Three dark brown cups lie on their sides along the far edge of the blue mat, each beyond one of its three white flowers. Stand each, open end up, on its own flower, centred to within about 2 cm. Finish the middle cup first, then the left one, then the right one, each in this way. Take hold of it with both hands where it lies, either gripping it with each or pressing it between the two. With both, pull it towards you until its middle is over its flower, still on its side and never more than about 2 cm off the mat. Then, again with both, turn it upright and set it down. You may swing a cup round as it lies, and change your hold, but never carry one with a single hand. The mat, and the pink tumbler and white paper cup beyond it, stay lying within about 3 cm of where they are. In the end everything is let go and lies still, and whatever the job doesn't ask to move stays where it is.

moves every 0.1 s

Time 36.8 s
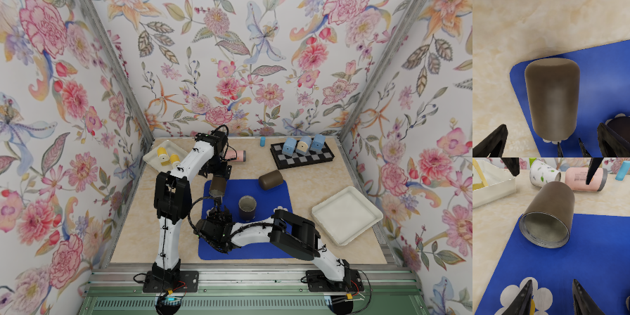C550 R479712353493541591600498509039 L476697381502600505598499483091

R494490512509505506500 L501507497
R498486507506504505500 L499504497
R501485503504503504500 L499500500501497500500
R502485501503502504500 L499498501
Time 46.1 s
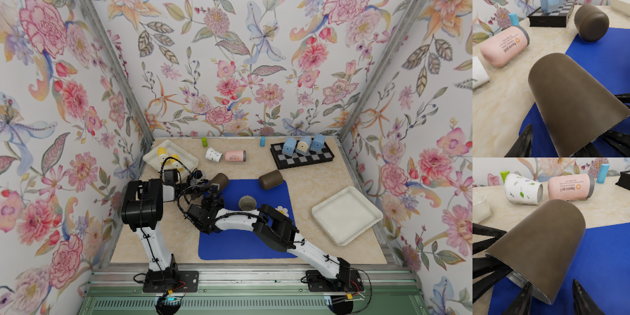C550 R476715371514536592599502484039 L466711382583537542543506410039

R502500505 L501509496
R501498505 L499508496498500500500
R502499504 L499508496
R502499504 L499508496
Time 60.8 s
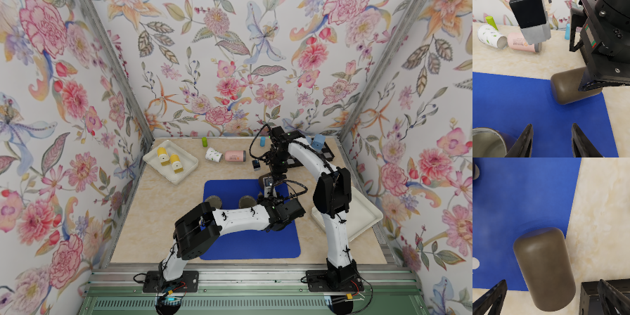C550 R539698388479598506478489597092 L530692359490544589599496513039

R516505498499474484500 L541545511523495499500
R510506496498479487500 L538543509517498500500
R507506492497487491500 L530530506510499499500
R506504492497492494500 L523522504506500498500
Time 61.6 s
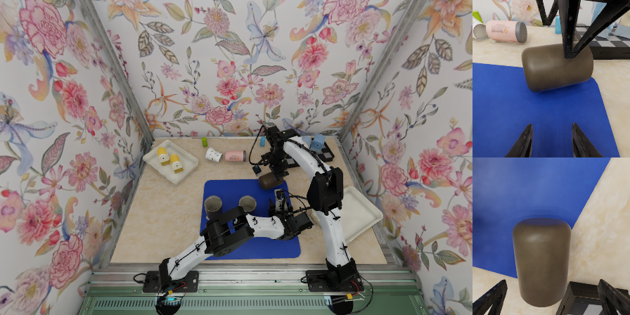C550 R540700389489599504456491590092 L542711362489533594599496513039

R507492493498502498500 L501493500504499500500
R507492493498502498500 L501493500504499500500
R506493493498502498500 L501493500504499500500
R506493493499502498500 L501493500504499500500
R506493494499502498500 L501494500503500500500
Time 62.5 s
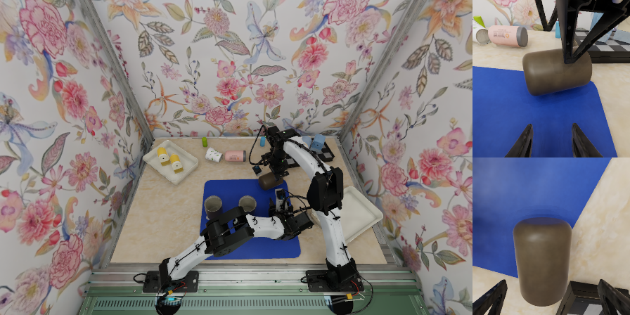C550 R540700389489599504456491590092 L542709362488531594599496514039

R506493493
R506493494
R506493494
R505493493
R505493493
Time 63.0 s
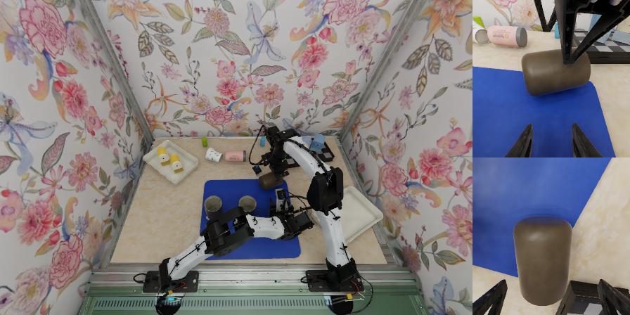C550 R540700389489599504456491590092 L543709362488531595599496513039

R505493494
R505493494
R505493493
R505493493
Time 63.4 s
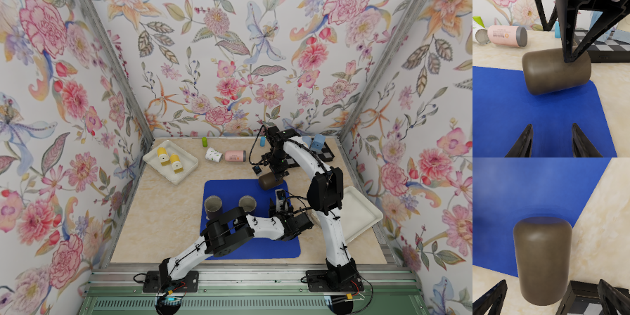C550 R540700389489599504456492590092 L542710362488531594599496513039

R505493494
R505493494
R504502493499503499500 L500496500501499498500
R504511492500504500500 L500495500501499496500
R503524491500504500500 L500496500501499497500
R501526495502504500500 L500498500500500498500
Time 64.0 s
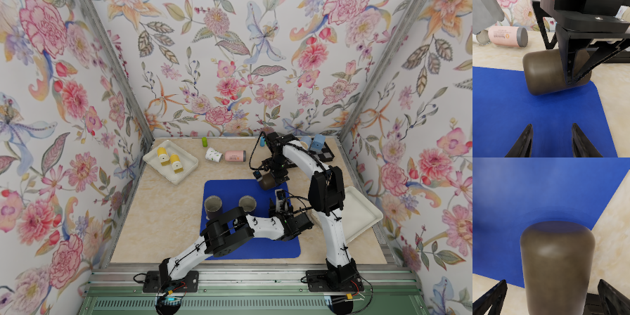C550 R541708386491600500458497591092 L542709362488530595599497514039

R498526500502503500500 L500499500
R497527500500502500500 L500499500500500499500
R499514499500501499494
R502507497499500499494 L501498500
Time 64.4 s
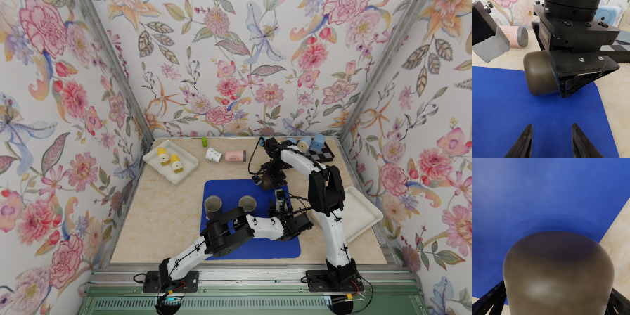C550 R540714386491600502458495591088 L542710362488530595599497514039

R502502496498500499489 L501498500
R502500497499500499490 L501498500
R503500496498500499489 L501498500
R503500496498500499489 L501498500
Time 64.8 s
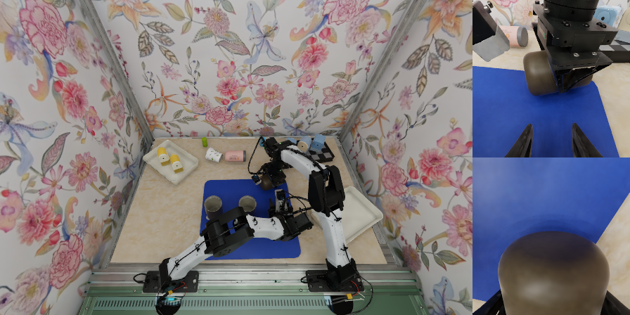C550 R540714387490600502458494590075 L542710362488530595599497514039

R503500496498500499489 L501498500
R503500495498500499494 L501498500
R503500495498500499494 L501498500
R504496496499516499494 L501498500
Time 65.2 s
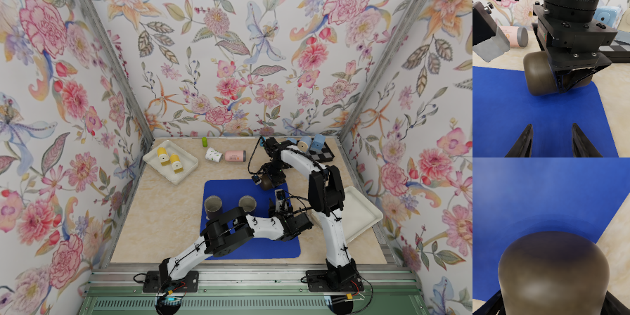C550 R540714387490600502459494591075 L542709362488530595599496514039

R505492498499533499504
R505492498499551499500
R505492498499563500500
R504496499498569499500
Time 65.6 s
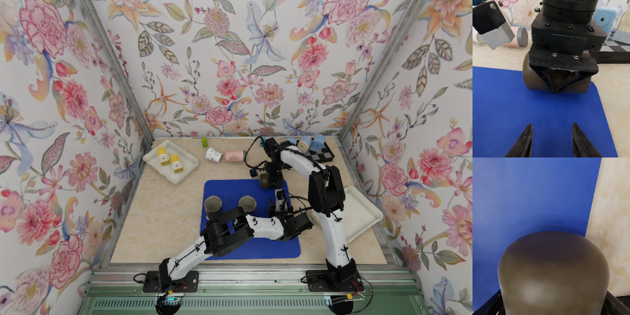C550 R540714387493600504500496600075 L542709362488530595599496514039

R503500500498571499500
R504500500497567499500
R504500500497562500500
R504500501498547500500
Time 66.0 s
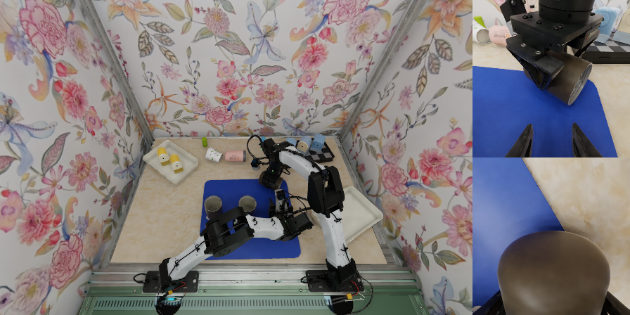C550 R540714386496600505556498583075 L542709362488530595599496514039

R503499502499534500500
R502499501499519500500
R501499500500508499500
R501499500500502499518
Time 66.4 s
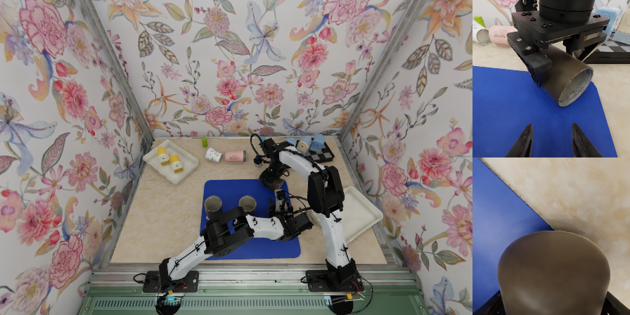C550 R540714387496600505570499571077 L542709362488530595599496514039

R501499500500500499518
R498483497500497503512
R494466495501495507500
R493448501511485526500 L500496497502498506500
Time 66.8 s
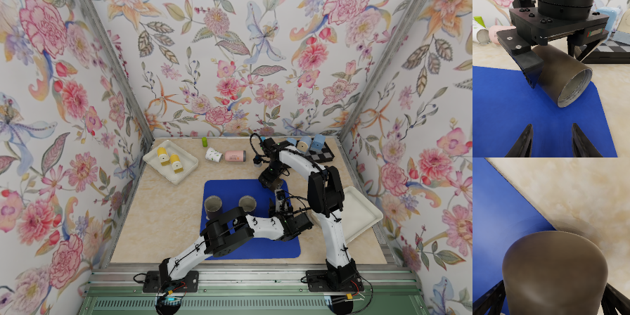C550 R540713386495600505569500573091 L542709362488530595599496514039

R494433507521476545500 L498492493505496511500
R513426507534469556494 L495493500504492511500
R529425514545467560494 L488502509502488510500
R538456509551469553489 L485522515497486507500
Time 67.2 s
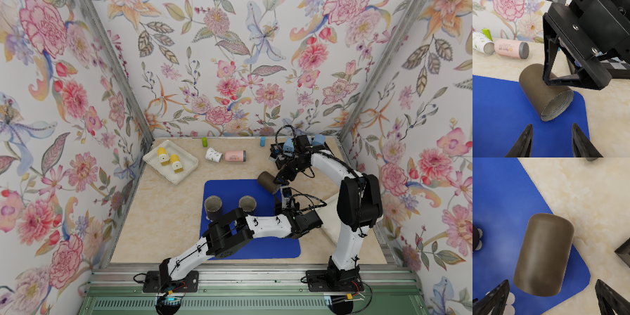C550 R549697385445581521548510587085 L546699362484526595598493519039

R538483503554470547489 L482539516494485506500
R526516498544478536489 L481549514493486506500
R515532499535484527489 L484551511494489505500
R499524504523490518489 L485545507494493507500
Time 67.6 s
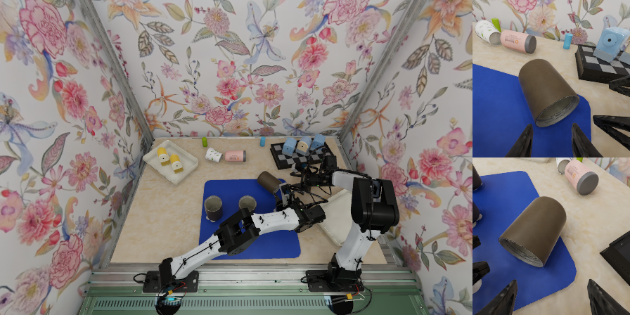C550 R561707382419550532534496594068 L546705367474529592595489531039

R493516505512494512489 L487539506494497509500
R494498505508497507489 L489528505495499508500
R496492502505498504489 L491521504497499507500
R497493501503499502489 L492520503497499506500
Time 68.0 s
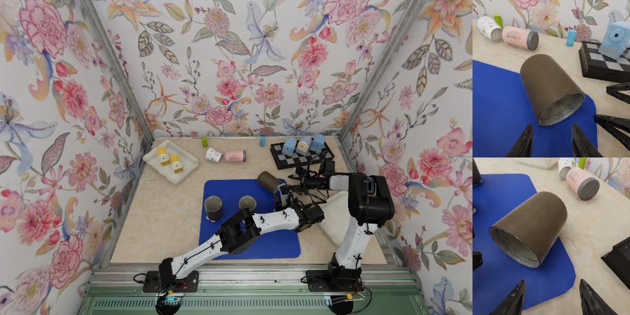C550 R560710384416543533532489594051 L546707367472529592594489532039

R499493501503499501489 L493518502497500506500
R499493501502499501490 L493518502497500506500
R499493501502499501494 L493518502497499507500
R499493501 L493517502497499507500
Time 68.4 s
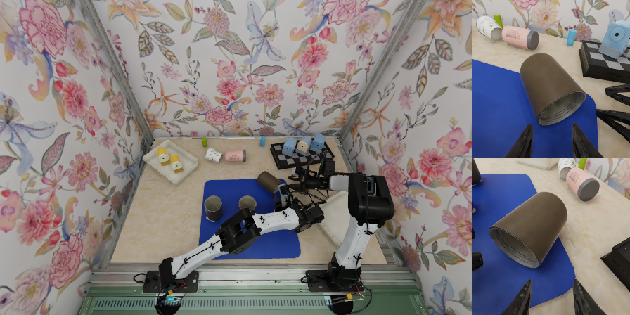C550 R560710384416543533532489594040 L546707367472529592594489532039

R499493501 L493516502497499506500
R499493501 L492521502497500507500
R499493501 L492522502497499507500
R499493501 L492522502497499507500
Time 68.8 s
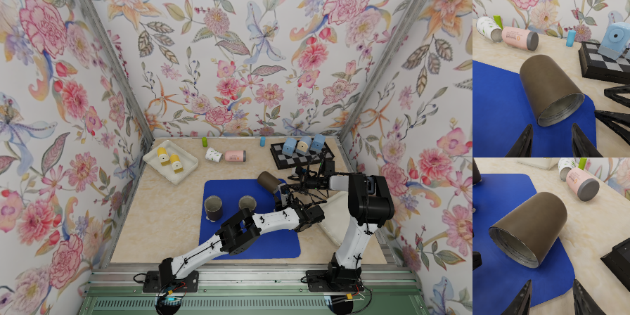C550 R560710384416543533532489594040 L546706367472529592594489532039

R499493500 L492519502497499507500
R499494500 L492520502497499507500
R499495499 L492521502497500507500
R499495500 L492521502497499506500
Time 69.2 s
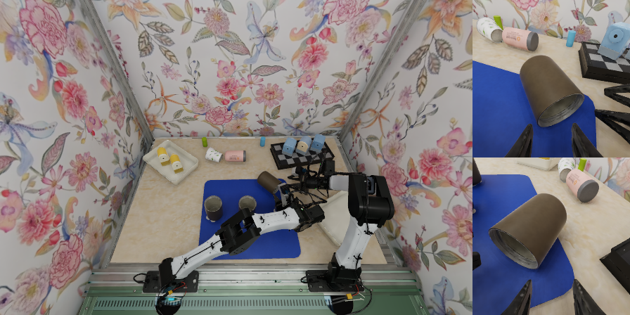C550 R560710384416543533531488594040 L546706367472529592594489532039

R499495500 L492521502497499506500
R499495500 L493519502497499506500
R499495500 L493519502497499506500
R499495499 L493519502497499506500
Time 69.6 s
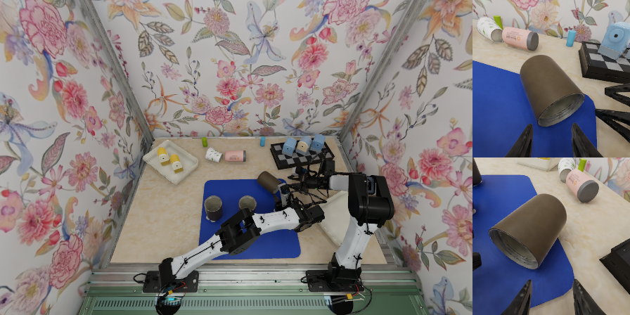C550 R560710384416542533531488594040 L546706367472529592594490532039

R499495500 L493520502497499506500
R500496500 L493520502497500507500
R500497500 L493520502497500506500
R500497499 L493520502497499506500
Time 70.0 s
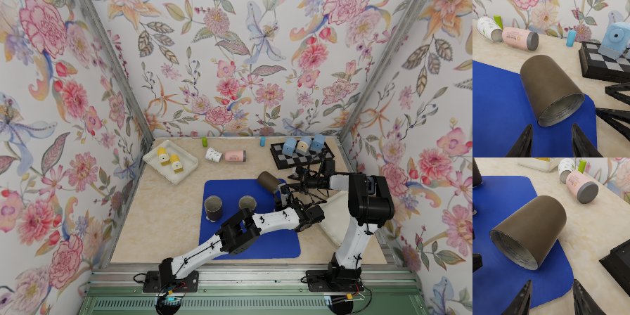C550 R559709384416542533531488594040 L546706367472529592594490532039

R500498499 L493519502497499506500
R500498499 L493518502497499506500
R500498499 L493520502497500506500
R500498499 L493520502497500506500
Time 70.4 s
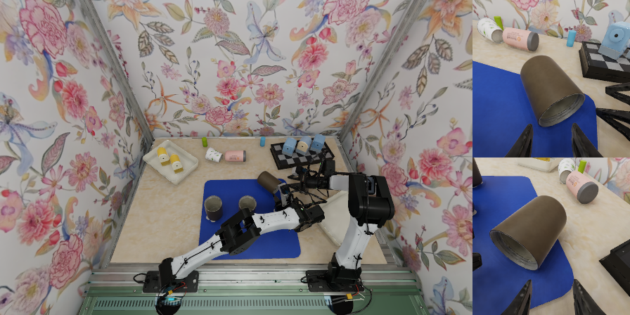C550 R559709384416542533531488594040 L545706367472529591594490532039

R500498499 L493520502497499505500
R500498499 L494518503497499505500
L494517503497499505500
L494518503497500505500
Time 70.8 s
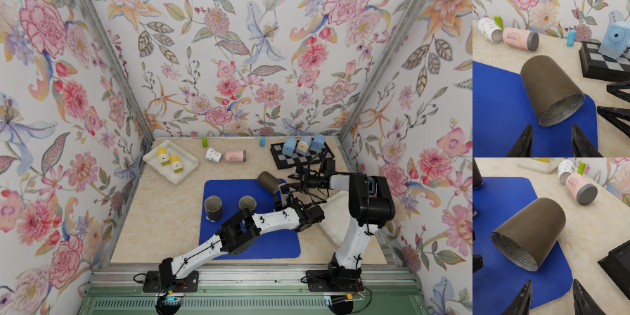C550 R559708384415542534531487594040 L545706367472529591594490532039

L494520502497500505500
L494520502497499505500
L494518502497499505500
L494517502497499505500
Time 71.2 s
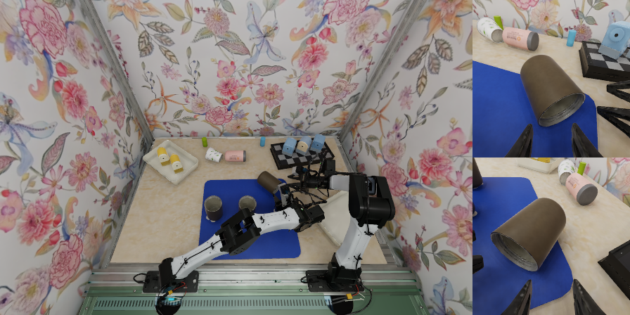C550 R559708384415542533531487594040 L545706367472529591594490532039

L493519502497500506500
L493520502497500506500
R500500500 L500500500500500500500
L500500500
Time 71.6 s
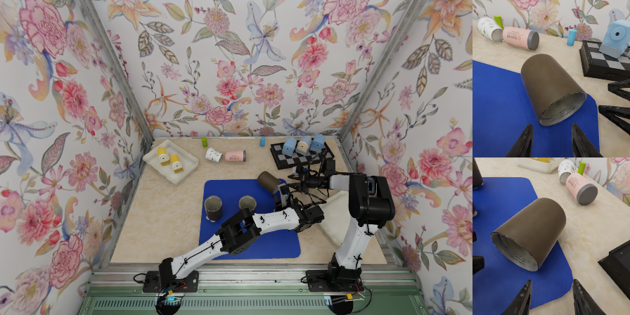C550 R559708384415542533531488594040 L545707367472529591594491532039

hold
hold
hold
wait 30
R499498498501500501500 L499500497500501500500
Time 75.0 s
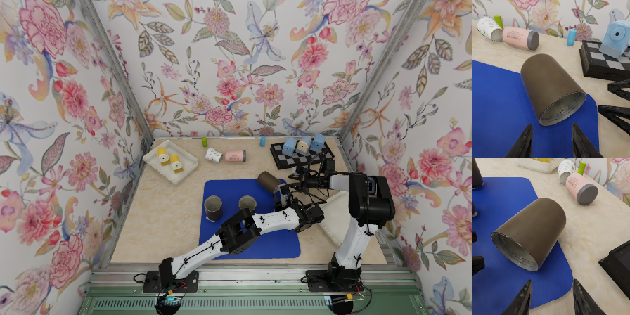C550 R559708384415542533531488594040 L545707367472529591594491532039

R497495497501501503500 L498500494500502499500
R498495493501503501500 L494503492499503501500
R498497488500506500500 L495501491498505501500
R494503489499505499500 L495499498498504501500
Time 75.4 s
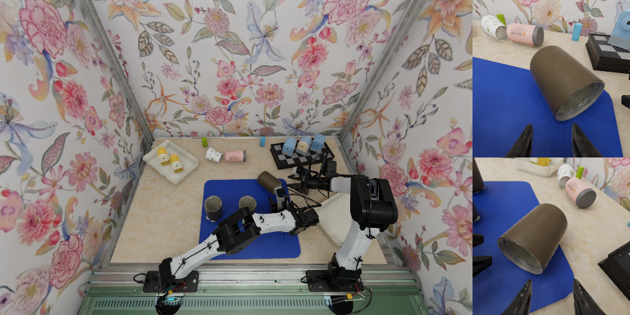C550 R559706382416540536533487593040 L540711365472530591595496531039

R492510495499505498500 L496499504
R494512500498503498500 L501497504500501499500
R498512499498502499500 L502497503
R502510499 L503496502
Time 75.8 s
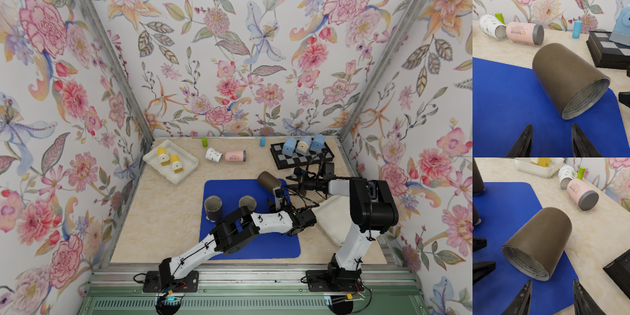C550 R556706381416540536534486593040 L539712365473531591596497529039

R503509499 L504498502
R503510499 L504498502
R503510499 L504498502
R503510499 L504498502
R503510499 L504498502
R503510499 L503499501
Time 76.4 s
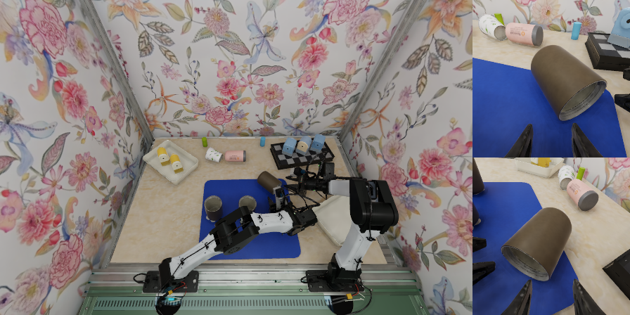C550 R556706381416540536534486593040 L540711365474531592596495529039

R503510499 L502501501
R502510499 L500503500
R502509498 L500503500
R501506499 L500504500
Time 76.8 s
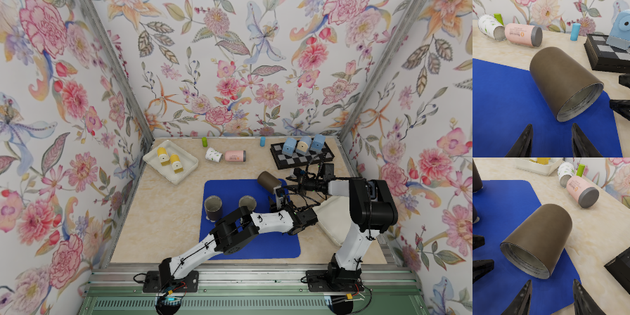C550 R556707381417541537534487593040 L541710365474531592596494529039

R501504499 L500504500
R501504499 L500504500
R501503499 L499504500
R501503499 L499504500
R501503499 L499504500
R501503499 L499504500
R501503499 L499504500
R500503499 L499504500
R500503499 L499504500
R500503499 L499504500
R500502499 L499504500
R500502499 L499504500
L499504500
L499504500
R495508507 L501507507500501501500
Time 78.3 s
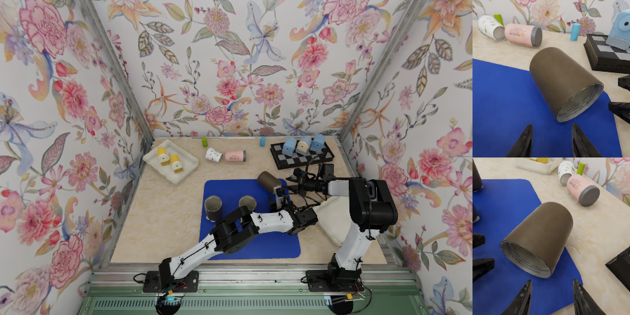C550 R556708381417542537535487593040 L541710366474531592596495529039

R490515515500502500500 L502510514500502501500
R485516518 L499511520
R480508518 L496511522
R479499517504500500500 L495511520
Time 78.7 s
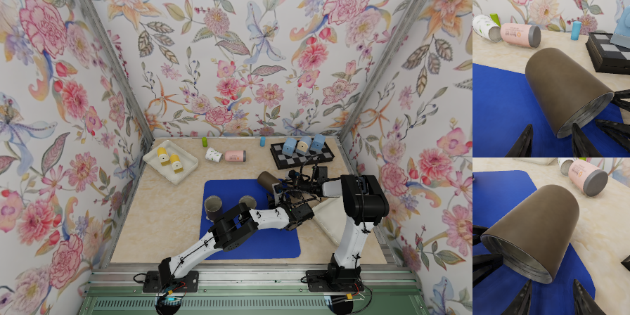C550 R553716383417544536536492593040 L539712371474530592596497529039

R481496516505500500500 L495512517500501500500
R487495511504500500500 L498507510
R492496505503499500500 L500501504500500499500
R496491504504499500500 L502498500
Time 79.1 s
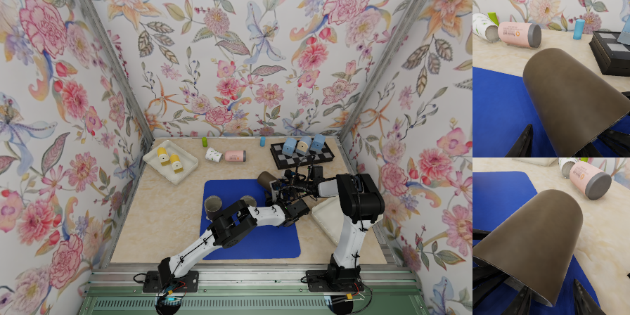C550 R549716384417543536536490593040 L537715375473531591596498529039

R497486504504499500500 L502497499
R497487504504499500500 L503497499
R497487504504499500500 L503498499
R497487504504499500500 L503498499
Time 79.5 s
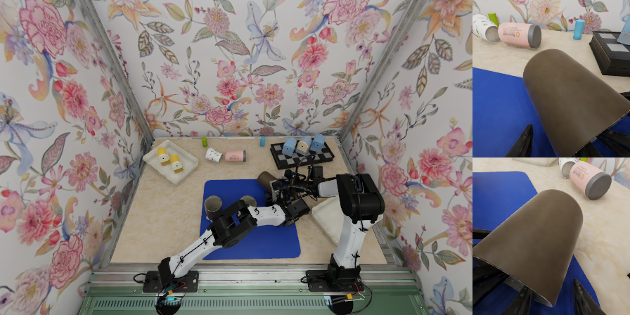C550 R549716384417543536536490593040 L537714375473531591596498529039

R497487504504499500500 L502499499
R497487504504499500500 L502499499
R497487504504499500500 L502499499
R498488504504499500500 L502499499
R498491503503499500500 L502499499
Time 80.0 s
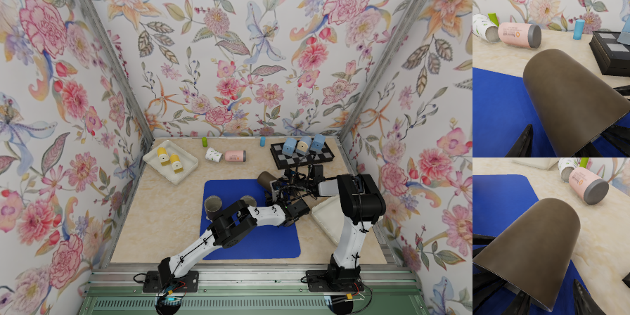C550 R548714385417542537535489593040 L537714375473531591596498529039

R499496502 L502499499
L502499499
L502499499
L502499499
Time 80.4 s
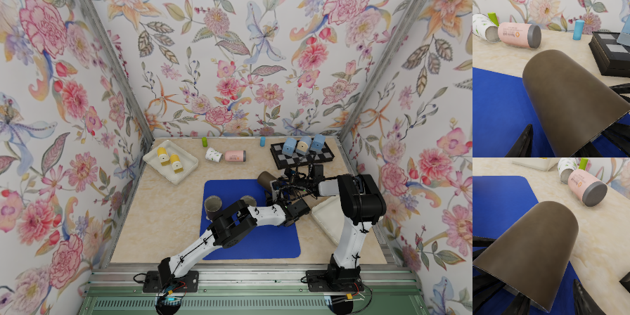C550 R548713385417542537535488593040 L538714375473531591596497529039

L501500499
hold
hold
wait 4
R500500499500500500494 L500501499501500500494
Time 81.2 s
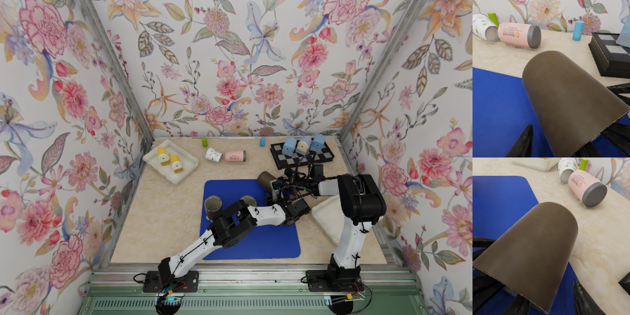C550 R548713385417542537535487593039 L538714375473531591596497529038

R500500500500500500494 L500501499501500500494
R500500500500500500489 L499501500500500500489
R500500500500500500489 L499501500500500500489
R500500500500500500489 L499501500501500500489
